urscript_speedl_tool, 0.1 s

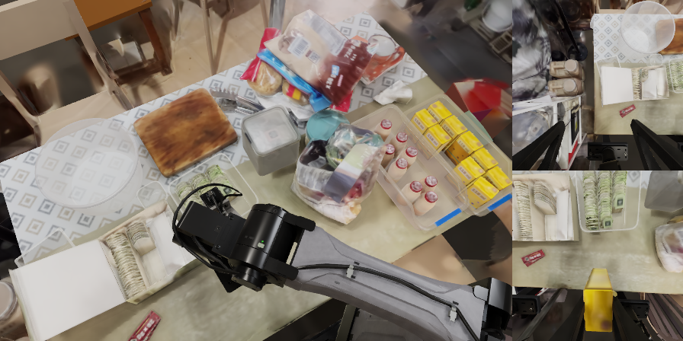R -23 631 144, -11 97 21, 84 -2 54, 30. L -402 522 11, -23 88 41, 87 1 49, 92. Camera 828, 0 90 44, 100 0 0

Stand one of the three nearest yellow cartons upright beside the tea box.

speedl(in_tool([-0.020, -0.141, 0.003, 0.03, 0.03, -0.06]), a=5) # right
rq_move(202) # right
speedl(in_tool([0.000, 0.000, 0.000, 0.00, 0.00, 0.00]), a=5) # left
rq_move(0) # left
